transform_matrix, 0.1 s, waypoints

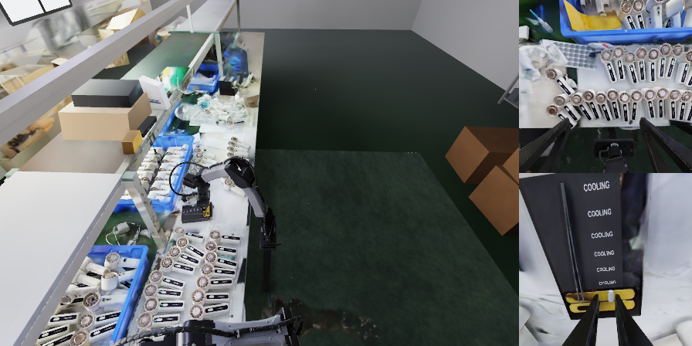R 358 -410 50, 10 1 -99, 10 -100 0, 22. L 273 335 312, 45 -1 -89, 0 -100 1, 93. Camera 18 457 1137, 3 -73 -68, -100 -4 0
right matrix: 0.990 0.097 0.102 0.358 0.097 -0.995 0.006 -0.410 0.102 0.004 -0.995 0.050; gripper: 0.022
left matrix: 0.893 -0.004 0.450 0.273 0.000 -1.000 -0.010 0.335 0.450 0.010 -0.893 0.312; gripper: 0.093

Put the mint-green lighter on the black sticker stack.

right matrix: 0.991 0.091 0.095 0.358 0.091 -0.996 0.002 -0.410 0.094 0.007 -0.996 0.069; gripper: 0.023
